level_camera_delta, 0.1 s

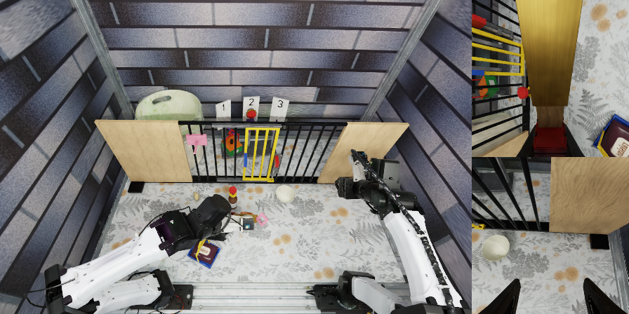R 391 656 434, -1 72 70, 100 -2 4, 67. L -19 679 320, 41 72 56, 2 60 -80, 23. Camera 886, 1 77 64, 100 -1 0

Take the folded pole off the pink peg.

R500500500500500500501 L530500488496527515477
